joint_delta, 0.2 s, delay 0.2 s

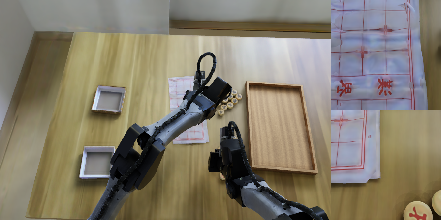R joints 17 78 23 9 4 15, 312 -147 52, 69 14 -71, 6 -99 -14, 3. L joints -40 136 115 -41 -26 -36, 481 -75 85, 61 7 -79, 6 -100 -4, 44. Camera -55 17 959, 50 2 -87, 4 -100 0

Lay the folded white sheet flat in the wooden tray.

R498705760372508483527 L573177190538541570532
